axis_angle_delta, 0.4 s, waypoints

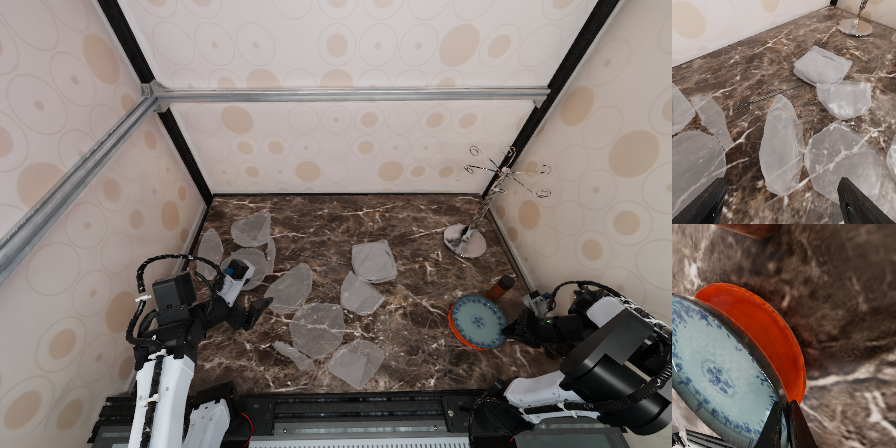R 176 -409 48, 23 39 -89, -45 -77 -45, 4. L 235 245 191, 65 -57 -50, -65 -76 0, 83. Camera -58 62 795, 64 -1 -77, -1 -100 1

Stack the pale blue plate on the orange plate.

right position: 0.2 -0.1 -2.0; rotation: 0.55 0.78 -0.30 0.5; gripper: 0.0
left position: 2.6 -4.9 -1.2; rotation: 0.71 0.67 -0.22 3.6; gripper: 7.5
